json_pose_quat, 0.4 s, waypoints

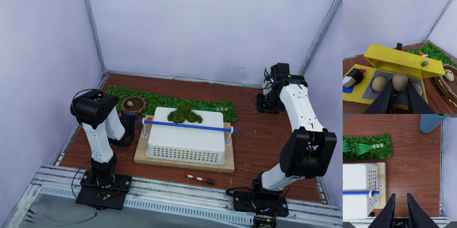R 292 -294 225, 43 0 -90, 0 -100 0, 26. L 275 384 52, 60 73 -32, 80 -55 25, 27. Camera -440 -13 882, 70 9 -71, 15 -99 1
{"right": {"position": [0.292, -0.294, 0.225], "rotation": [0.001, -0.975, 0.000, -0.222], "gripper": 0.026}, "left": {"position": [0.275, 0.384, 0.052], "rotation": [0.178, -0.683, -0.439, -0.556], "gripper": 0.027}}

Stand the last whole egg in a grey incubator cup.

{"left": {"position": [0.275, 0.385, 0.050], "rotation": [0.179, -0.679, -0.443, -0.558], "gripper": 0.042}}
